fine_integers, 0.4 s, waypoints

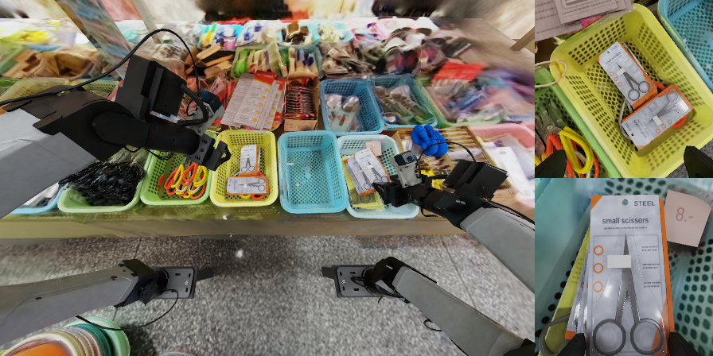R 279 -393 105, 69 13 -71, 33 -93 15, 63. L 321 132 235, 45 -30 -84, -55 -83 0, 92. Camera 54 -11 575, 46 0 -89, -1 -100 -1
27948,-39330,10522,28391,5732,11964,6331,32136,13232,23483,27416,-8286,8069,9220

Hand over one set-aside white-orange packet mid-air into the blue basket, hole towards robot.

27493,-39043,12190,27764,5878,12859,5610,32137,13262,23463,27456,-8169,8039,9220
